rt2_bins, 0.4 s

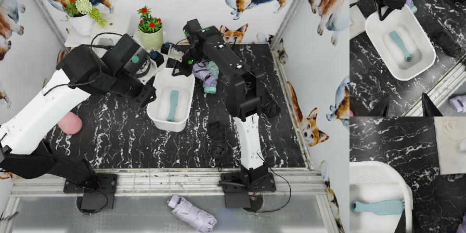R 425 -23 154, 3 58 -81, 97 -20 -11, 5. L 208 55 316, 36 -34 -87, -69 -72 0, 42. Camera -151 -31 835, 47 1 -88, -1 -100 -1

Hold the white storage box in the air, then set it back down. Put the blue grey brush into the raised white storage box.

0 128 128 116 129 129 127 255 128 128 127 127 128 127 137
